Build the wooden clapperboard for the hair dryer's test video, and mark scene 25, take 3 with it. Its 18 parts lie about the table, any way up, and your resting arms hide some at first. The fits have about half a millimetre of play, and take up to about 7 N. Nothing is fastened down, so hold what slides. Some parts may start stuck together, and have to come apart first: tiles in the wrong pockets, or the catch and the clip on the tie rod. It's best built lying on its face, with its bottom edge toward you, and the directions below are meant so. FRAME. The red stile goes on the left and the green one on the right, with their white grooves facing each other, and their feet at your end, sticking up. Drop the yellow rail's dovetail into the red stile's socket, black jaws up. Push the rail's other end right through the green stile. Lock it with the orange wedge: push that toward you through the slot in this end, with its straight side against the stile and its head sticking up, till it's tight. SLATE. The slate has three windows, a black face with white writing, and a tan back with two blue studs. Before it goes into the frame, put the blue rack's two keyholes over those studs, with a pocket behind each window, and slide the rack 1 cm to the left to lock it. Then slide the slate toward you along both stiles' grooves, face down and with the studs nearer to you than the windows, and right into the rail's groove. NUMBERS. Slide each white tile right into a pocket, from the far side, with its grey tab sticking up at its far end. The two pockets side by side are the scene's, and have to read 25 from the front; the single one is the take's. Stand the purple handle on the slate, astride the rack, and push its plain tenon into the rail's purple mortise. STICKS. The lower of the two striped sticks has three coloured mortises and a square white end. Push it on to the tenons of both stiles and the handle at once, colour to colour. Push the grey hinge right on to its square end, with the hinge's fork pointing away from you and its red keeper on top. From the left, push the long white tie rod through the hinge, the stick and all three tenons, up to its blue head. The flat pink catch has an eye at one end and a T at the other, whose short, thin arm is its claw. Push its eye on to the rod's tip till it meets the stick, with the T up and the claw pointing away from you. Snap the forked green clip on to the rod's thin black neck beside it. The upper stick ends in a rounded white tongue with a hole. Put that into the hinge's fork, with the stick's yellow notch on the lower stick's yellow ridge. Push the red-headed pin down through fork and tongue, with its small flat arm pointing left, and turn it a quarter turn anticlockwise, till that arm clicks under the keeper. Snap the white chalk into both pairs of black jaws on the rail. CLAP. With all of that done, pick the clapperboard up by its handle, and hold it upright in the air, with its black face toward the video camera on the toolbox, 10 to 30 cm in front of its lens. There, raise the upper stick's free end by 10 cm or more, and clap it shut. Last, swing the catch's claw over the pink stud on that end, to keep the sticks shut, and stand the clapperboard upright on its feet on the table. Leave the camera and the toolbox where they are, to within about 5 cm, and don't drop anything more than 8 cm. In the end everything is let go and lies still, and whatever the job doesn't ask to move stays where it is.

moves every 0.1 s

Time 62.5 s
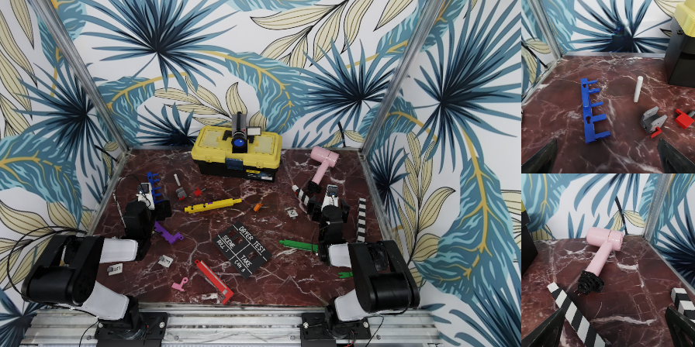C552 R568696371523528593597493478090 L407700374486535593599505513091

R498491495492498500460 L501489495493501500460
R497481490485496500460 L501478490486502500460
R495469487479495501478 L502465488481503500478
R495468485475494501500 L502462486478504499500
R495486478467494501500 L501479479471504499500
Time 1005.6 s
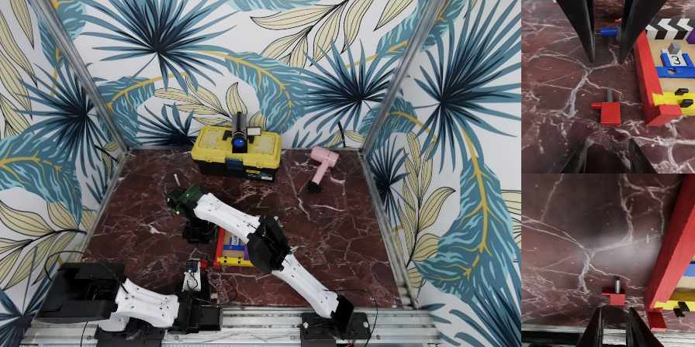C552 R456712330494598481600505497023 L456720311501554584600500499037

R507513492499500493500 L503496500
R505515493499500494500
R505517493499499495500
R503518493500499495500
R502518493500499496500
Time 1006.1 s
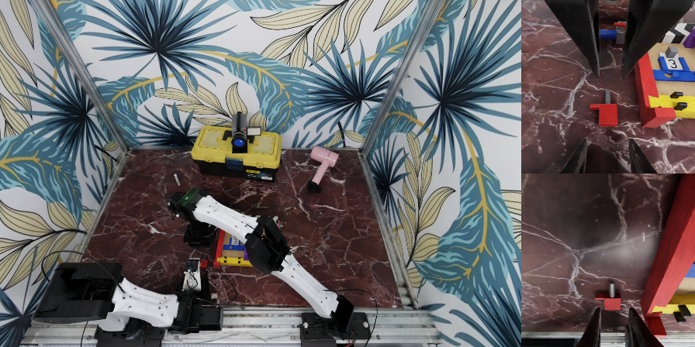C552 R457716329498598480600502497023 L456719311502554584600498499037

R499512495
R500510496
R500506497
R501505497
R501504497
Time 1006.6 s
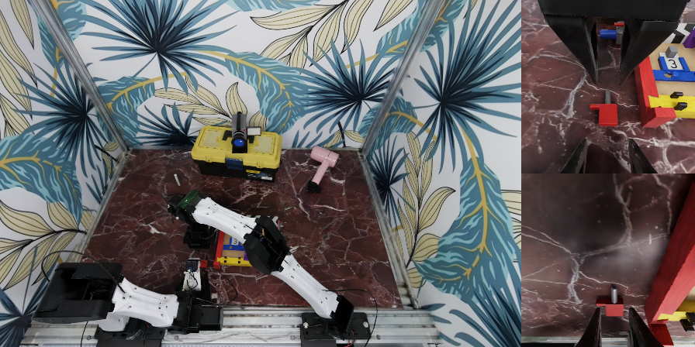C552 R457718329498598480600502497023 L456719311502554584600498499037

R502503497
R502504496
R502503497
R502503497
R502502499
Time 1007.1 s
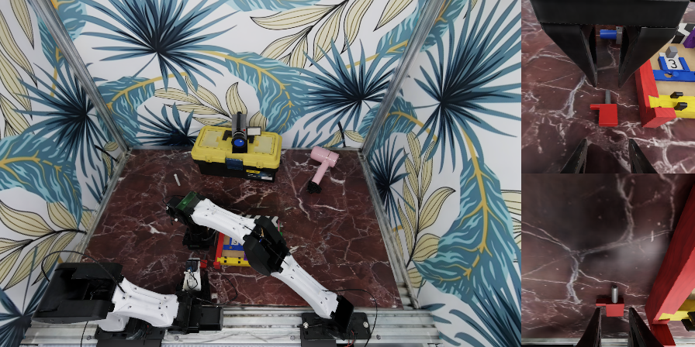C552 R456718328499598481600501498023 L456719311502554584600498499037

R502502500
R502502500
R502502499
R502502499
R502502499
hold
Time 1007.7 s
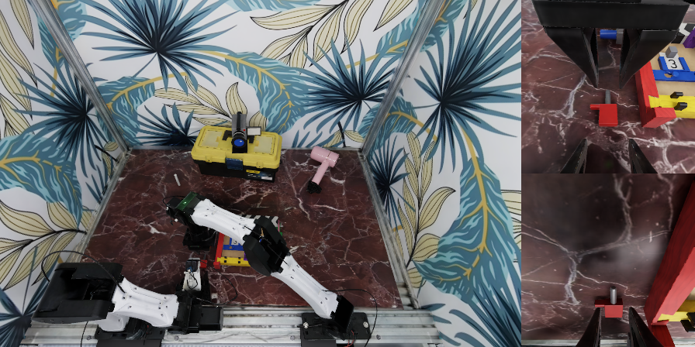C552 R457719328500598481600500497023 L456719311502554584600498499037

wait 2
R500506499
R500510498
R499510498500499500500
R495508500
R492505501502499503500
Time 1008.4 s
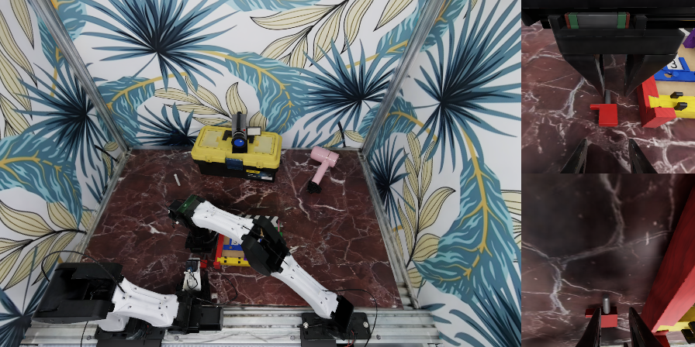C552 R458722327502598479600497498023 L456719311502554584600498499037

R493507500501498503500
R494508499501498502500
R494506500501498503500
R494505500501499503500
R494505501501499503500
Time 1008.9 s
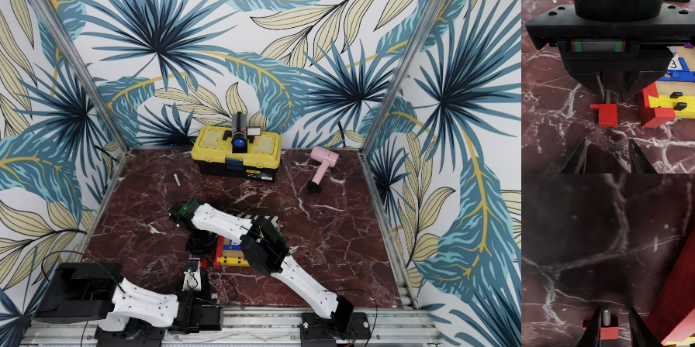C552 R459725326503598479600496498023 L456719311502554584600498499037

R493501501502499503500
R493501501502499503500
R493501501501499503500
R493501501502498503500
R493501501502498503500
R493501501501499503500
R493501501501499503477
R494501501501499502477
R499501501501499500493
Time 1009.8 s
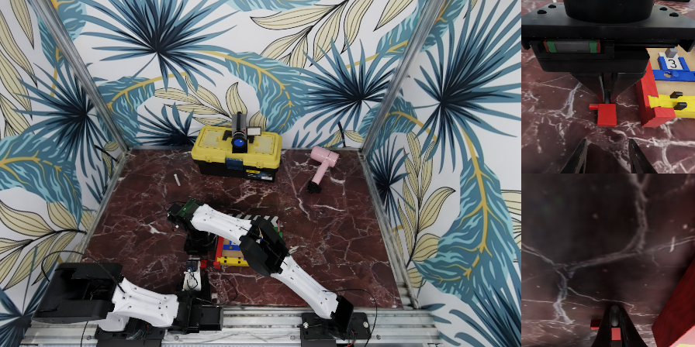C552 R456725326500598480600499499006 L456719311502554584600498499037

R502501501500500500495
R502501501500500500495
R502501501500500500495
R502501501
R502501501
R502501501
R502501501
R502501501
R502501501
R502501501
R502501501
R502501501
R502501501
R502501501
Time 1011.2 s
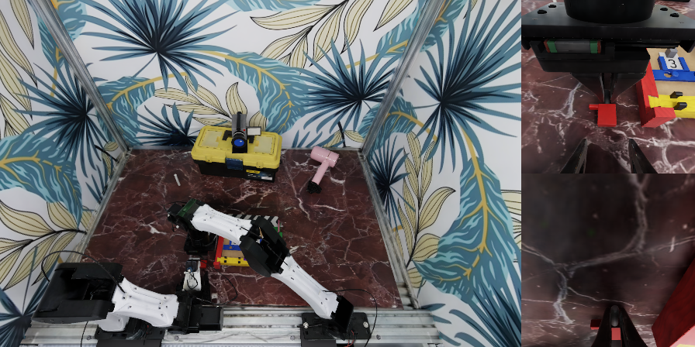C552 R456725326500598480600500499006 L456719311502554584600498499037

R502501501
R502501501
R502492504 L503490503498505506489
R502483507 L505479505495510512489
R502471512 L508472506494514517494
R504461517 L506471507493517521500
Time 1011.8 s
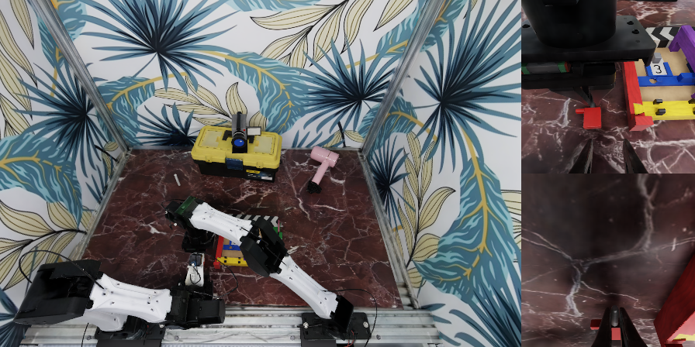C552 R454721328498598482600502500006 L460712313506557582600503492027

R517459518496501501495 L502480506494519524500
R534462518492503501495 L499486505494520525500
R541472512489503500495 L500491503495517521500
R537464513490504508495 L502491503496517518500
R531455513491505516495 L504490503496517515500
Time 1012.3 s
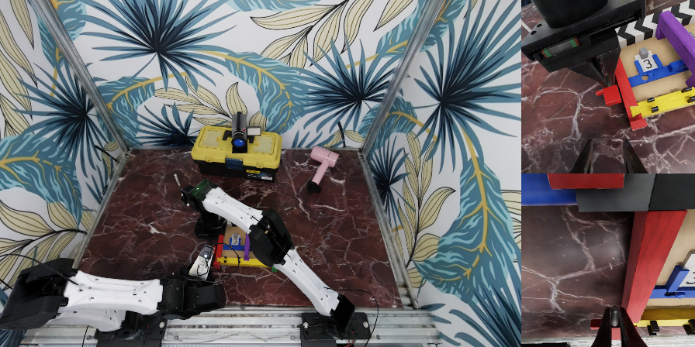C552 R467717336499596473600499494006 L461707315506564577593525472027

R526453512492505519495 L504489504497516513500
R522458517494505524495 L507487504498518513500
R523468519494506526495 L509487505498520513500
R520475515495505522495 L507489504499517511500
R518480517497505524495 L509488504500518510500
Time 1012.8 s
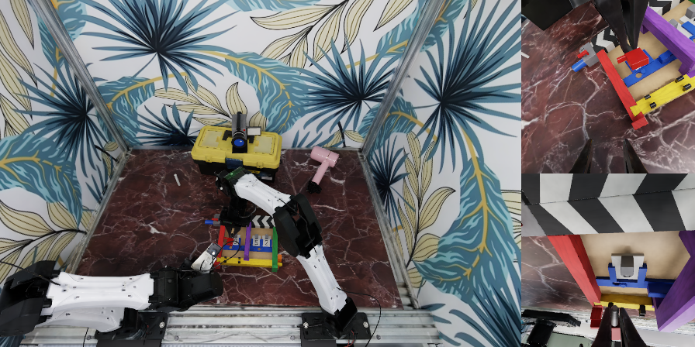C552 R482712341479591464597516483006 L462703317511567573580538454027

R517483518498506527495 L511487505500520510500
R512482511499504524495 L510488505500517507500
R501477510501502520495 L513486506502519507500
R491473510504500515495 L515486506503522507500
R487473504504499512495 L516485507504524508500
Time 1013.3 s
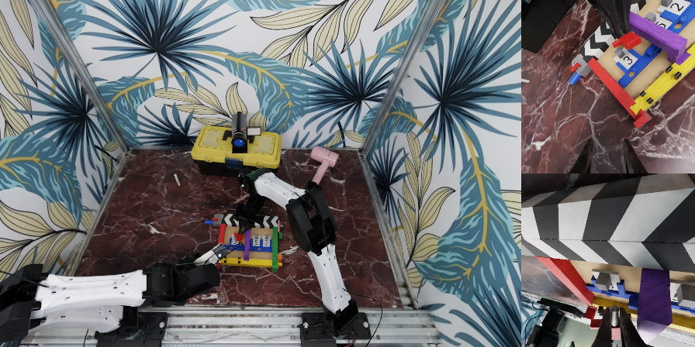C552 R488714345463585463593530477006 L463701318517569570562548438027

R490473501503499510495 L516484508506525508500
R492474500502500508495 L517486507507526509500
R493474500502500507495 L517487507508527509500
R494477500501500506495 L516489507509527509500
R496485500500500504495 L515490507511527508500
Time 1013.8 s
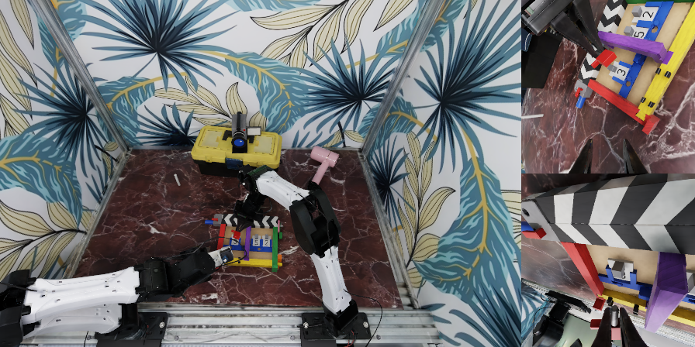C552 R486709345458584465590537478006 L467697321527568568534559427027

R498493500 L514492506512527508500
L514493506513526508500
L515492506514526507500
L516491506515525507500
R501502501 L516491506516525506500
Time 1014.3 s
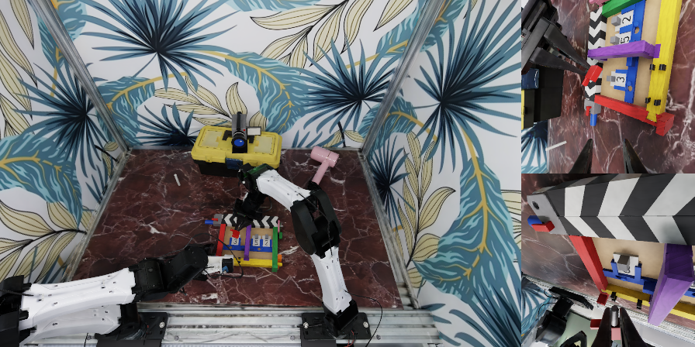C552 R485707345456583465590538478006 L469697323537564567503572430027

R501503501 L516490506517524506500
R501503501 L516491507518524506500
R501503501 L516490507519523505500
R501503501 L516491507520522505500
R501502501 L516491506521522505500
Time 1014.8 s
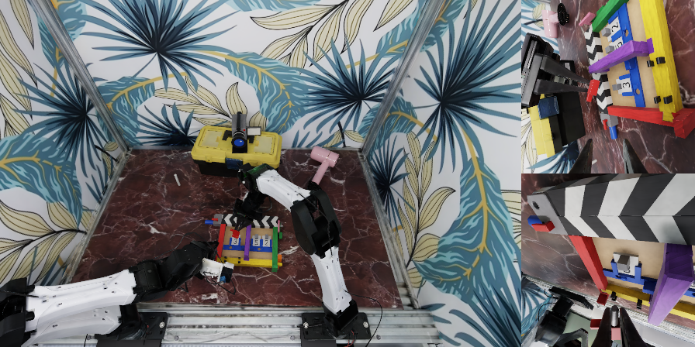C552 R485707345456583465590538478006 L471698325547557567477581447027

R501502501 L516493506522522505500
R501503501 L516496506523521505500
R501502500 L518499509521519504500
R500502500 L520497511519517502500
R500502500 L520492512517514499500
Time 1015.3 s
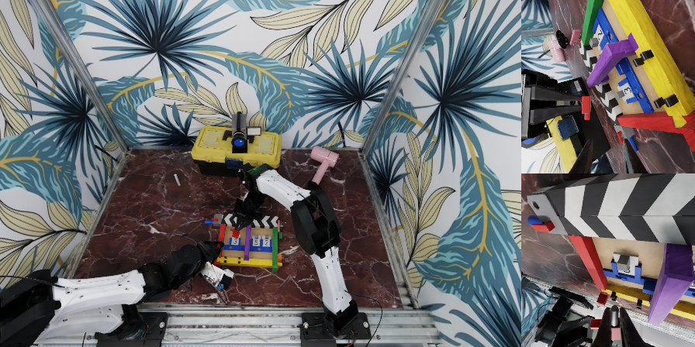C552 R485707345456583465590538478006 L474703328553552567456585470027

R501502500 L518488510513510495500
R501502501 L516487508510507494500
R500502500 L514489507507505493500
R500502500 L513491507505503494500
R500502500 L512492508504503494500
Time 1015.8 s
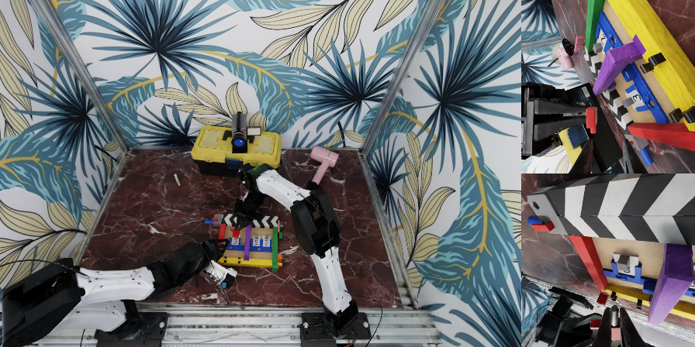C552 R485707345456583465590538478006 L478704331557548567453586478027

R501502501 L512490508504502494500
R500502500 L512487508504502493500
R500502500 L512484506504502492500
R500502500 L510483505504502492500
R501502500 L509484505504502493500
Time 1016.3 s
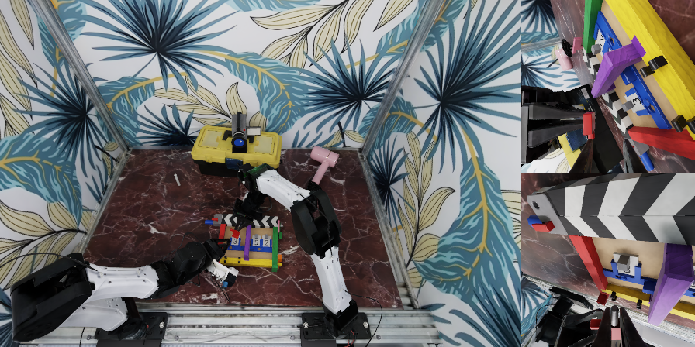C552 R485707345456583465590538478006 L479705332557548567454586479027

R501502500 L508485504503502493500
L508486504503502494500
L507487503503501494500
L506490502502501496500
L503495501
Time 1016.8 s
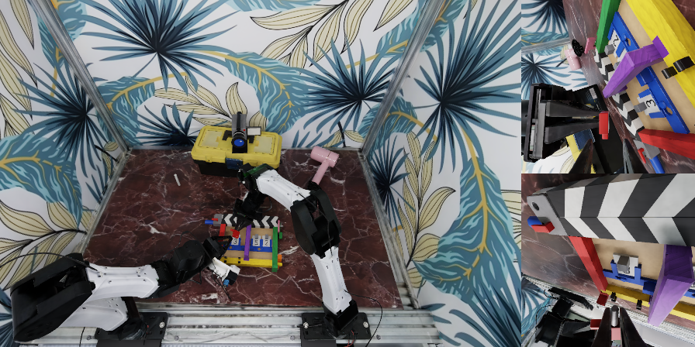C552 R485707345457583465590538478006 L481702333561543567458589482027

hold
hold
hold
L499502500
hold
hold
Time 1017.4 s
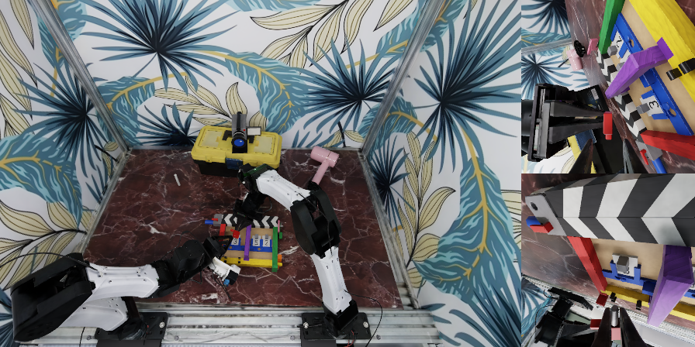C552 R486707345457583465590537478006 L481701333561542567459589482027

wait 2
L502503504
L505505507
L508505509499499500500
L507501506
L507498506
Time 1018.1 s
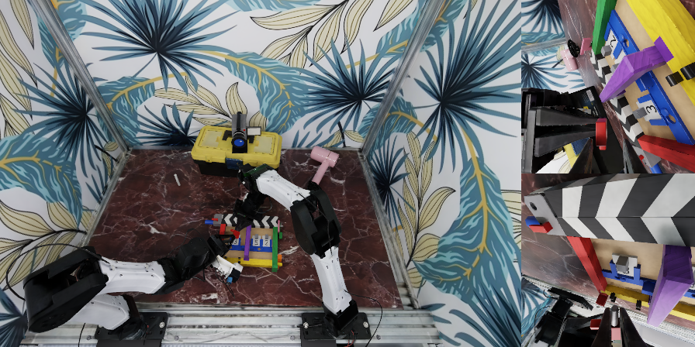C552 R486707345457583464590537478006 L482704335560545567457588480027

L506498506
L506500507499500498500
L507500506
L507499506
L505500503
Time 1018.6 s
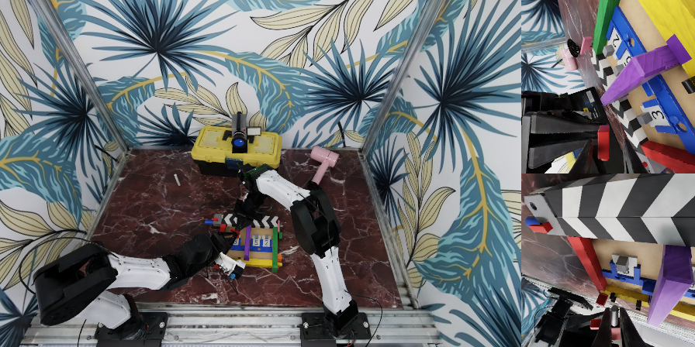C552 R486707345457583464590537478006 L484705337559545567457588479027

L503499501
L502498500
L502498500
L502498500500500498474
L502498500500500498474
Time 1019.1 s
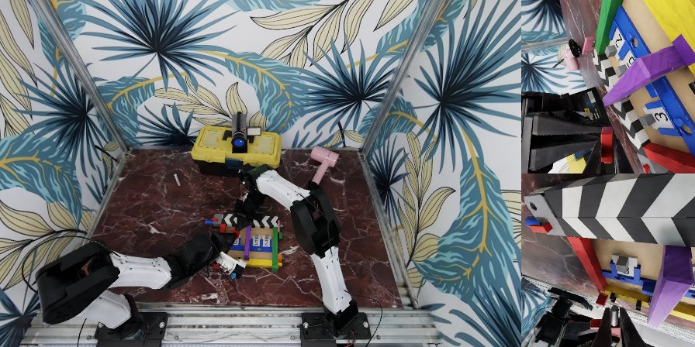C552 R486707345457583465590537478006 L485705338560544567458588480010

L501499499499500499490
L500500499499500499492
L500500499499500499492
L500500499499500499492
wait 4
R499499501501500500518
R499499501501500500518
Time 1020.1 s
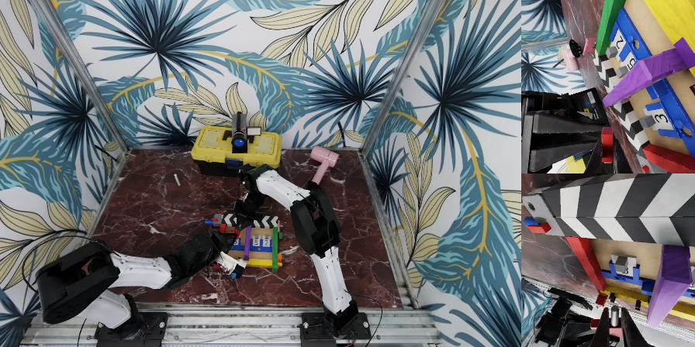C552 R486708345457583464590537478015 L485705338561544566459589479009

R500498502501500500514
R501496502
R504491504
R506486506
R509479508
R510475510
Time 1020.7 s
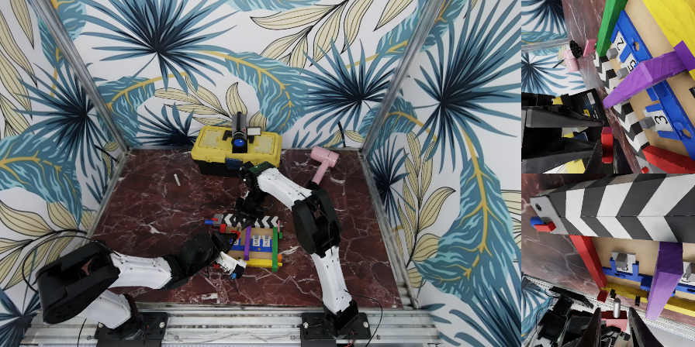C552 R487705346457583465590537477022 L485705337561544566460589478009

R511477508
R508484503
R507487501
R507488501
R506488502
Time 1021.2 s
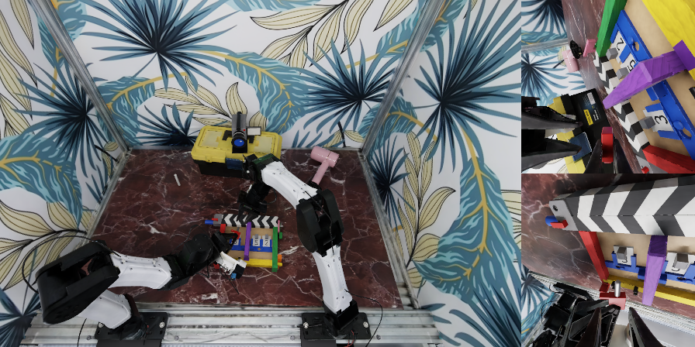C552 R489699348456583465590538477022 L485705337561544566459589479009

R507490503
R507491503
R506491503
R506492502
R504495501
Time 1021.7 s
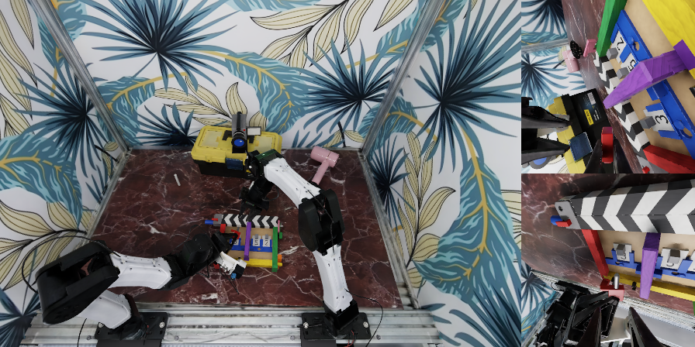C552 R491696349456583465590538477022 L485704337561544566459589479009

R503497500
R502498501
R502498501
R502498502
R502498501
